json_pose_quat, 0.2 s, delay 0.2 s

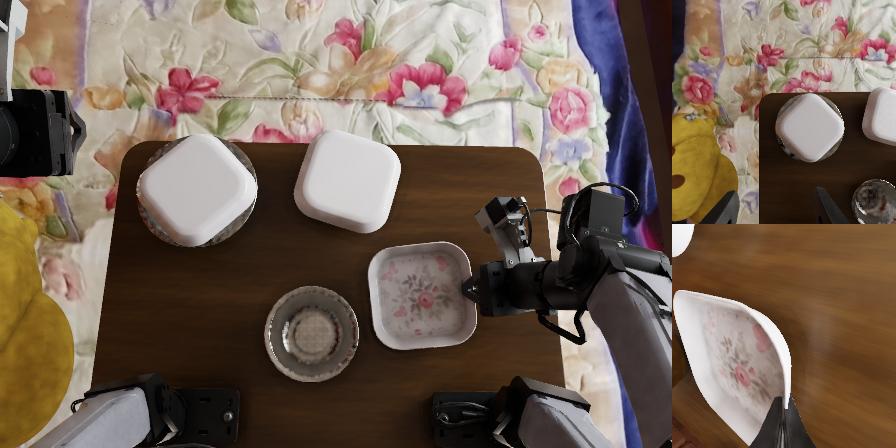R 173 -185 44, 10 47 -88, 18 -88 -45, 2. L 272 273 317, 47 0 -88, 0 -100 -1, 54. Camera 64 7 747, 27 -1 -96, 1 -100 1
{"right": {"position": [0.173, -0.185, 0.044], "rotation": [0.236, -0.966, -0.076, -0.071], "gripper": 0.002}, "left": {"position": [0.272, 0.273, 0.317], "rotation": [0.002, -0.970, 0.001, -0.243], "gripper": 0.054}}

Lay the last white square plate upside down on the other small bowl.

{"right": {"position": [0.178, -0.170, 0.097], "rotation": [0.160, -0.953, -0.174, -0.192], "gripper": 0.000}}
